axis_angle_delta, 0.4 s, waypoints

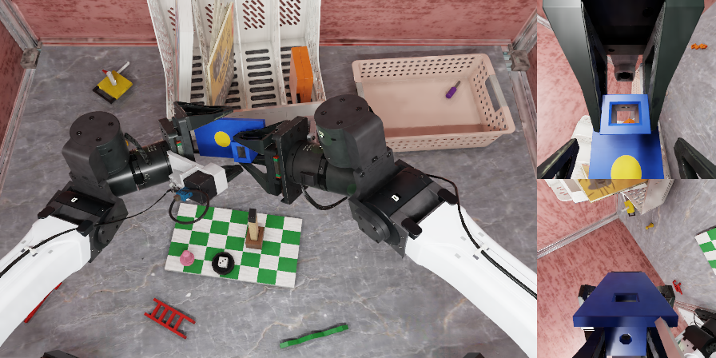R 316 35 288, 41 82 -40, -55 -13 -83, 32. L 339 61 268, 42 -90 -14, -54 -12 -83, 92. Camera 12 -6 847, 42 1 -91, 2 -100 -1

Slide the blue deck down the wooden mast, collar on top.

right position: 0.0 0.0 0.1; rotation: 0.44 0.29 -0.85 0.5; gripper: 0.0
left position: 0.4 -0.1 -0.1; rotation: -0.48 -0.40 0.78 0.3; gripper: 9.4
